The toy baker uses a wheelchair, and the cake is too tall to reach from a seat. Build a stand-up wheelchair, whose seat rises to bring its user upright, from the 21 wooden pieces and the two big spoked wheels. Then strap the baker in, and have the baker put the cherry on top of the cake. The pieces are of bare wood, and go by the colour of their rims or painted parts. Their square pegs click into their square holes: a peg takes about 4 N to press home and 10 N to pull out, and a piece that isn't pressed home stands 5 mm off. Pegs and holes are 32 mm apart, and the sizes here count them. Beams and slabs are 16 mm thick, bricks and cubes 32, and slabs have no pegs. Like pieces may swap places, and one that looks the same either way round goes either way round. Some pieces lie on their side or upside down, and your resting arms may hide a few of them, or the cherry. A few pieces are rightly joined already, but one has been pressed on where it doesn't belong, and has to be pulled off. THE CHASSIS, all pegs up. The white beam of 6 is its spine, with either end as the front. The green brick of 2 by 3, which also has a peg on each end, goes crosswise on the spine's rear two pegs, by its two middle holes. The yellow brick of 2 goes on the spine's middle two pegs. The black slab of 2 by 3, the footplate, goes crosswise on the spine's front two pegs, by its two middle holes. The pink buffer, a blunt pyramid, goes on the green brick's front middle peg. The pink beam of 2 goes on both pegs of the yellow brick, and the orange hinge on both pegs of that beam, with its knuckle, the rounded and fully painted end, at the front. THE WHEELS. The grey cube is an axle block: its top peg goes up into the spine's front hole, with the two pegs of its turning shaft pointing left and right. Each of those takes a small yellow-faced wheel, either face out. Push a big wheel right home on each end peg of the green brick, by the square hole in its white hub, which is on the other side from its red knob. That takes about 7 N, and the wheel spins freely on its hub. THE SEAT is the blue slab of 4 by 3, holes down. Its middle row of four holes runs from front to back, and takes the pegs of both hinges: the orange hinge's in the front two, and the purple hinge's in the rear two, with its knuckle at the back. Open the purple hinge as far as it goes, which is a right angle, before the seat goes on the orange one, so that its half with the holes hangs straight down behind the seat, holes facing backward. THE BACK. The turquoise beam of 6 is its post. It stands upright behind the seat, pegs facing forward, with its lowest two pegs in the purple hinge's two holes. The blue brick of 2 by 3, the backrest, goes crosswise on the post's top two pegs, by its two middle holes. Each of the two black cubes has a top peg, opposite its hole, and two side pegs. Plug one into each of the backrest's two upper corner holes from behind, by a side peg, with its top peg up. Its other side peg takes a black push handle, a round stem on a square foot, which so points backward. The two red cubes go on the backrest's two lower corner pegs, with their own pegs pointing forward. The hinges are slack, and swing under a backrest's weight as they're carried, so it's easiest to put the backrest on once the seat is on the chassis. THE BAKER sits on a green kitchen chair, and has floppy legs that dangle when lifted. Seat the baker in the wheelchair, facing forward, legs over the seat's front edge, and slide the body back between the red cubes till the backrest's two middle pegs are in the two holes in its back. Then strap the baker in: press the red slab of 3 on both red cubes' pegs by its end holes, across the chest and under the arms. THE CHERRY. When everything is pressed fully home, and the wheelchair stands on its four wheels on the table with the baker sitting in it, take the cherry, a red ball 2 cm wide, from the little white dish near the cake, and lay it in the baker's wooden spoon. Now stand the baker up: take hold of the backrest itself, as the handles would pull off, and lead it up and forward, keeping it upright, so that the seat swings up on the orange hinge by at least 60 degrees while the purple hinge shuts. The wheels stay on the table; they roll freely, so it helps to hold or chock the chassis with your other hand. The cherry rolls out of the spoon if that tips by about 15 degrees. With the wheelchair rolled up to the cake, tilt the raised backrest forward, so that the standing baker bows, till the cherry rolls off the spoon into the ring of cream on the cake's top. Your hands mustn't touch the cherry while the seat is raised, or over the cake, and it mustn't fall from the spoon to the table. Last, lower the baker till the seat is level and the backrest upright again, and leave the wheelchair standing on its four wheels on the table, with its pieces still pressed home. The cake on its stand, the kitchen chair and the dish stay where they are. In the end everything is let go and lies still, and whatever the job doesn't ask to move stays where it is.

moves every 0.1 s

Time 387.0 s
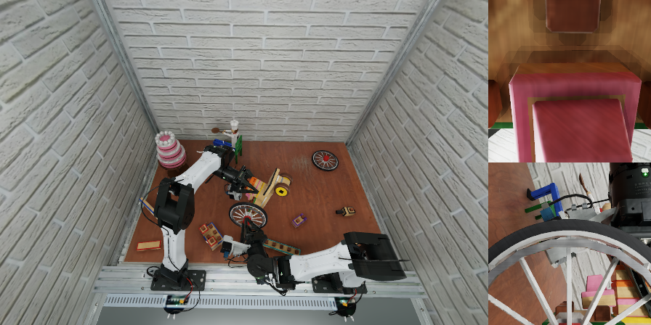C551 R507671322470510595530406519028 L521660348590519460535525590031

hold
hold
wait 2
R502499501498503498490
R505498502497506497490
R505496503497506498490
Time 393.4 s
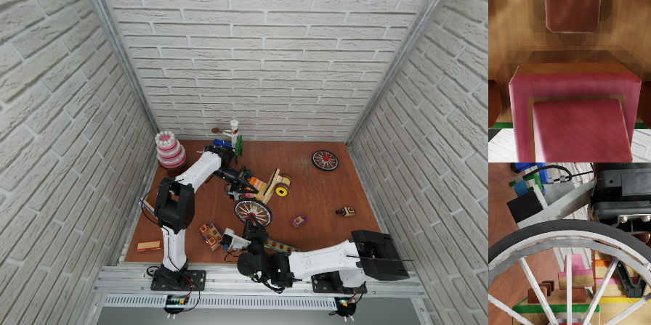C551 R511668324484511598530406516028 L521660348590519460535525590031

R500505500
R500504500
R500503500
R500503500
R500503500
R500503500
R500503500
R500503500
R500502500
hold
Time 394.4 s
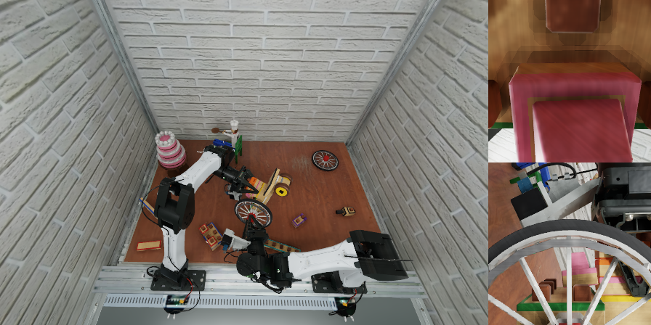C551 R511669324484511598529406515028 L521660348590519460535525590031

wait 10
R499502502
R498504503
R499503503
R499502502
hold
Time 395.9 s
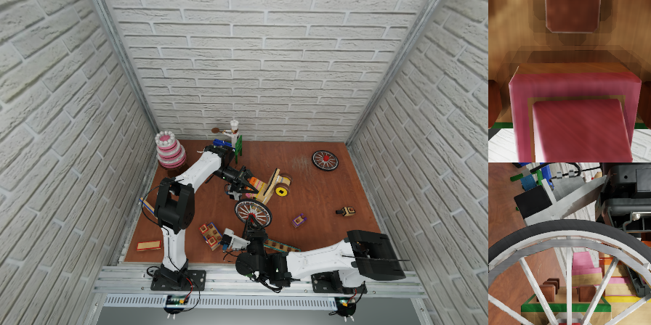C551 R511670325485511598528405515028 L521660348590519460535525590031

hold
hold
hold
hold
R499501501
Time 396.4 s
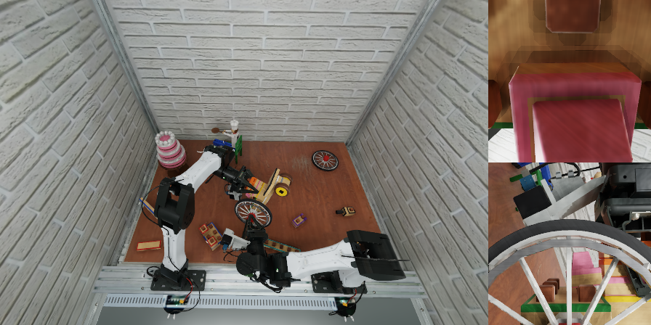C551 R511670325485511598529405515028 L521660348590519460535525590031

R498501501501499500490
R498501501
R498501500
hold
hold
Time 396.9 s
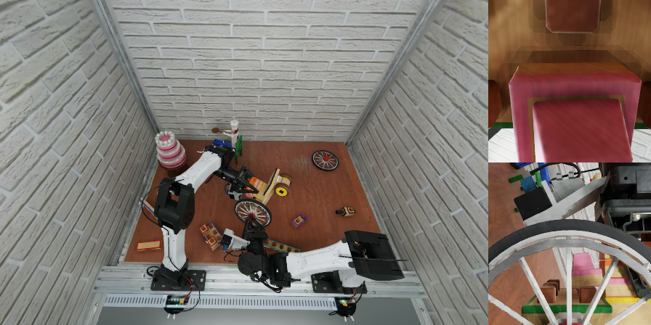C551 R511671325485510598528405514028 L521660348590519460535524590031

hold
hold
hold
R499501500
R499502501
R499501501
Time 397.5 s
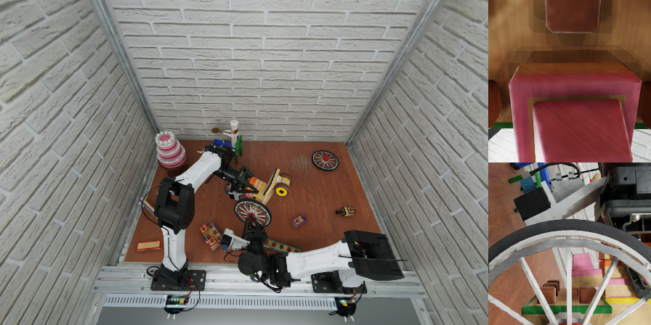C551 R511671325485510598528405514028 L521660348590519460535524590031

hold
hold
hold
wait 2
R499501500
R500501501
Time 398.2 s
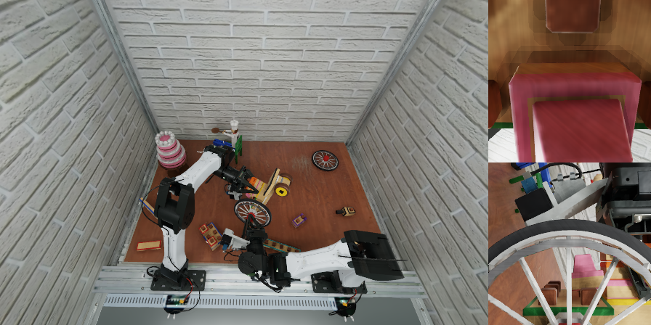C551 R511671325484510598528405514028 L521660348590519460535525590031

R501501502
R502501502
R503501503
R504502504
R505502506
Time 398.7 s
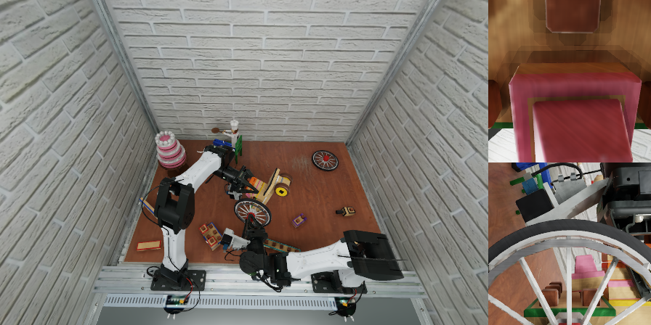C551 R511671326484510598529405514028 L521660348590519460536524590031

R507503507
R507502506
R506501505
R506500505
R506500504
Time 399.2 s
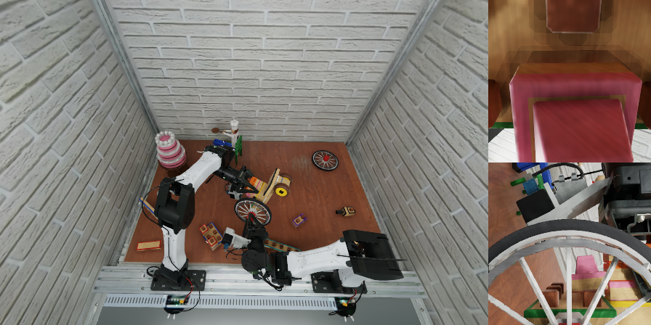C551 R511672327483510598529406515028 L521661348590519460536523591031

R505500504
R505500503
R505500503
R505500503
R505500502
R505500503
R505500502
R505500502
R505500503
R505500502
R505500502
R505500502
R505500502
R505500502
R505500502
R505500503
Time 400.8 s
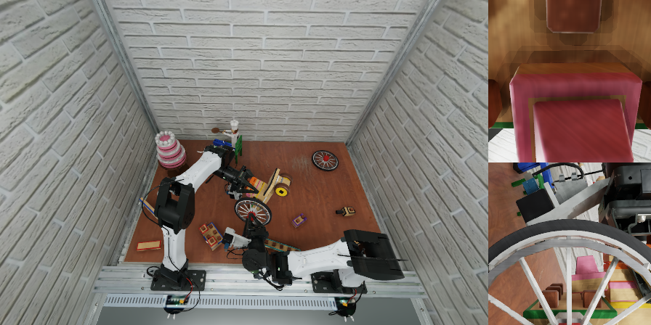C551 R511672327482510598529406515028 L521661348590519460536524590031

R505500503
R505500503501502498490
R505500503501502498490
R506502506501503498490 L500499497497500501490
R507503509502504498490 L500498494495500502490
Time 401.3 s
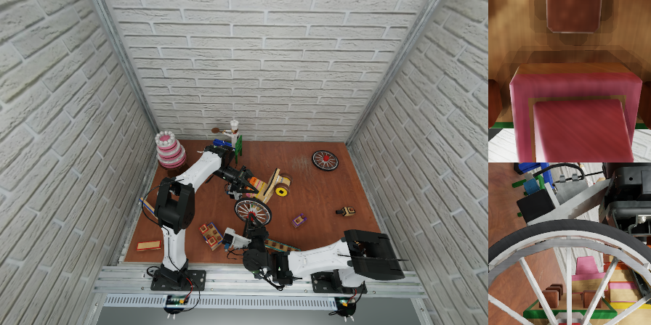C551 R511672327481510598529405515028 L521661348590519460535524590031

R514505514502508496490 L499496487488500504490
R520507518503512495490 L499493479481500506490
R527509522503516492490 L498491472474501507490
R534510526503519490490 L497488465468501509490
R541512529504523488490 L497485459461501511490
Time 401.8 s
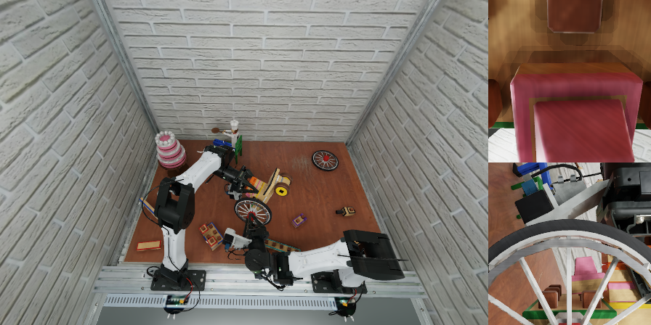C551 R511672327481509598529405515028 L521661348590519460535526590031

R547513532504526487490 L496482453455501513490
R547513531505526487490 L496482452454501514490
R546512529506526487490 L495481451453502514490
R544511526507526488490 L495480451454502514490
R541508525505526488490 L494480450453502514490
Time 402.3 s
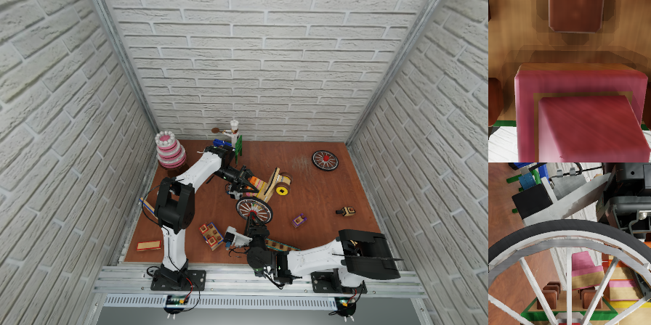C551 R513673329483508598528405512028 L522661349590518461535524591031

R538505525502525489490 L494480449453502515490
R540505524500523489490 L494479449452502515490
R543504524500521491490 L494479449452502515490
R546507523503519491490 L494479449452502515490
R548509523506520491490 L494479449453502514490
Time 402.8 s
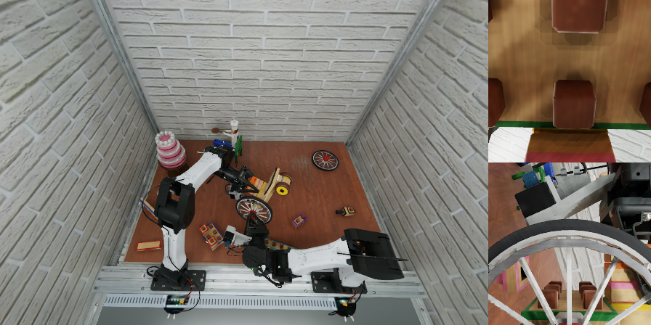C551 R513673329483511598526405515028 L522662349590518461534525590031

R545510523507523490490 L494479449454502514490
R542509524507526489490 L494479449454502514490
R541507525505526489490 L493478449454502514490
R541506524503525490490 L493478449453502515490
R541505524503524490490 L493479449453502515490
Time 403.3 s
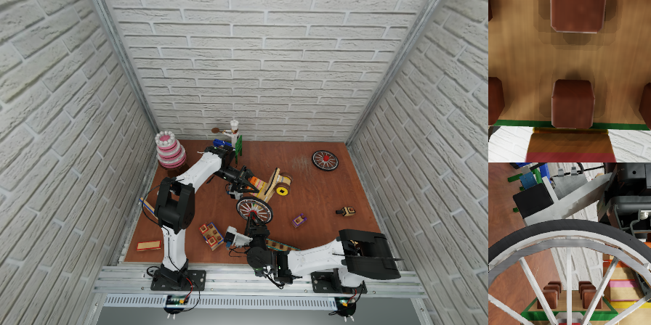C551 R513673329483509598527405513028 L522662349590518461535524591031

R541505524503524490490 L493479449453502515490
R542505524504523490490 L493478449453502515490
R542505524504523491490 L493478449453502515490
R542505524504523491490 L493478449453502515490
R542505524504523491490 L493478449453502515490
R542505524504523490490 L493478449453502515490
R542505524504523491490 L493478449453502515490
R543506524504523491490 L493478449453502515490
R544506523504523491490 L493478449453502515490
R544508523506524490490 L493478449453502515490
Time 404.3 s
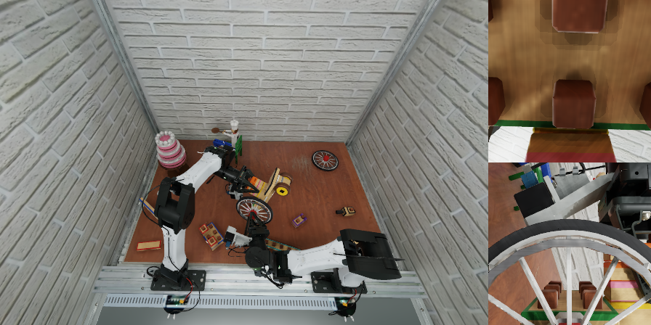C551 R513673329483509598526404513028 L522662349590518461535524591031

R544510523507525490490 L493478449453502515490
R541507523506526490490 L493478449453502515490
R537504523503527489490 L493479449452502515490
R537502523500525489490 L493479449451502516490
R537501524498523490490 L493479449451502516490
